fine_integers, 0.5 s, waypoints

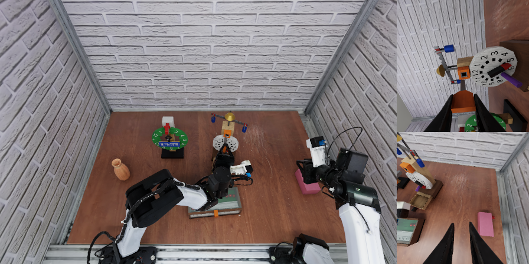R 270 -322 240, 76 16 -63, 20 -98 0, 26. L 365 -54 187, 99 -17 -1, 2 14 -99, 35. Camera -108 50 896, 62 0 -79, 0 -100 0
26959,-32209,24028,-27450,-2804,-13107,2594,36469,-5390,18696,-10188,13902,-12248,3467

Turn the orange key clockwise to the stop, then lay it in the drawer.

26928,-32167,24125,-27432,-2869,-13148,2562,36377,-5715,18274,-10030,14149,-12264,3256
